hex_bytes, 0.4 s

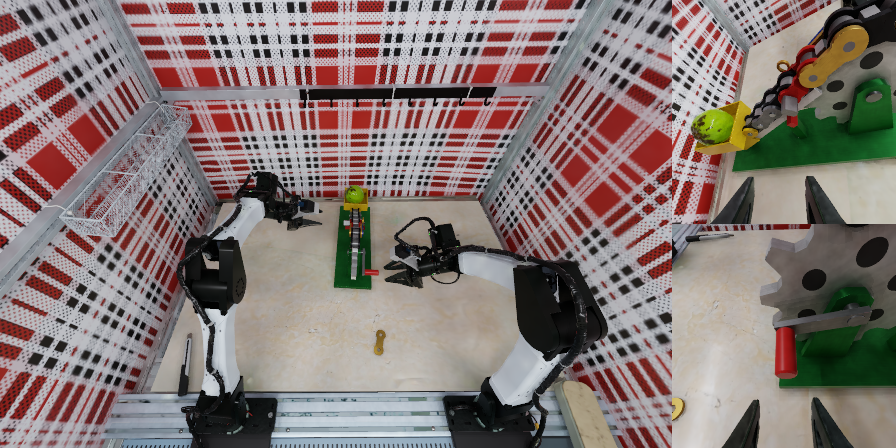R 151 701 389, -88 48 6, 7 0 100, 35. L -65 626 549, 88 44 17, -5 45 -89, 35. Camera 806, -1 77 64, 100 1 0

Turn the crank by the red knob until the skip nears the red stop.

8058038007FE8067F99E67FE8017FC8008008009E7
